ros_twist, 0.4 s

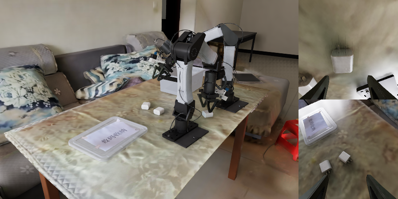R 307 71 163, 22 71 -67, 91 -39 -12, 72. L -4 17 56, -2 6 -100, -85 53 5, 71. Camera -533 988 553, 64 -66 -39, -71 -70 0

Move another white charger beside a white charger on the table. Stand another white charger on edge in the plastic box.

right_twist: {linear: {x: -0.080, y: 0.054, z: -0.047}, angular: {x: 0.21, y: -0.16, z: 0.31}}
right_gripper: {position: 0.072}
left_twist: {linear: {x: -0.002, y: 0.002, z: 0.000}, angular: {x: 0.00, y: 0.02, z: 0.00}}
left_gripper: {position: 0.072}
